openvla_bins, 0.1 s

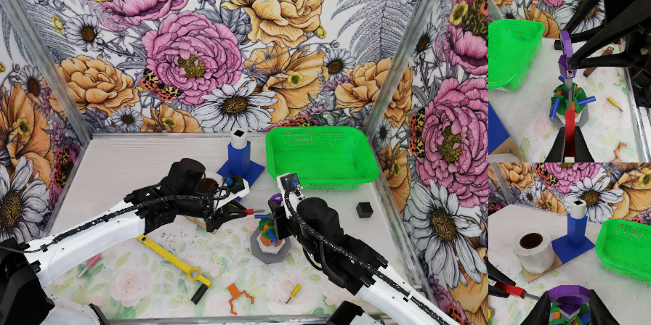R 85 95 727, -38 -39 84, 91 -32 26, 38. L -6 124 744, 85 22 49, 18 75 -64, 8. Camera 876, 0 -65 -76

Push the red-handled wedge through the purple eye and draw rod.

128 128 128 128 127 128 0 128 128 128 128 128 128 0
